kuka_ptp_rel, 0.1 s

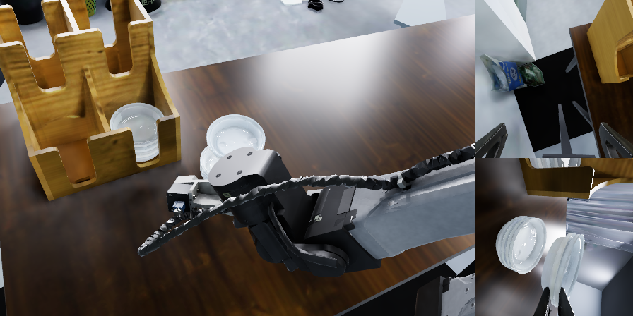R joints 55 81 27 16 50 -62, 284 -124 106, 92 -2 -40, 40 5 92, 10. L joints 14 77 99 -83 5 12, 278 361 313, 49 3 -87, 1 -100 -3, 93. Camera -83 7 554, 63 -21 -75, -21 -97 10

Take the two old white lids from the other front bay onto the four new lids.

R: PTP_REL {A1 -0.01, A2 0.33, A3 -0.04, A4 0.33, A5 -0.06, A6 0.01}
R: GRIP(6.1)
